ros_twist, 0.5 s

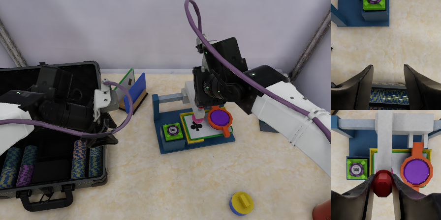R 431 -113 222, 69 16 -70, 20 -98 -3, 22. L 342 131 180, 17 -80 -57, -98 -20 0, 46. Camera 8 5 719, 61 -2 -79, -1 -100 2

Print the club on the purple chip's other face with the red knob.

right_twist: {linear: {x: 0.002, y: 0.002, z: 0.004}, angular: {x: 0.01, y: 0.00, z: -0.02}}
right_gripper: {position: 0.046}
left_twist: {linear: {x: 0.000, y: 0.000, z: 0.000}, angular: {x: 0.00, y: 0.00, z: 0.00}}
left_gripper: {position: 0.045}
